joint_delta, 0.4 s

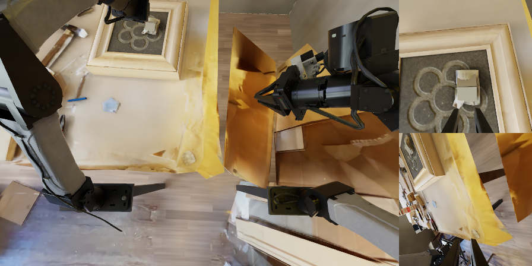R joints 17 68 54 -45 -27 54, 253 -148 180, 31 58 -76, -37 -66 -65, 15. L joints -12 128 112 -37 -1 -2, 567 193 132, 59 -10 -80, -17 -98 -1, 20. Camera 56 -1 564, 26 1 -97, 2 -100 -1

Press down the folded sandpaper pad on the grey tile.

R500500500500500500499 L503624667449504500499
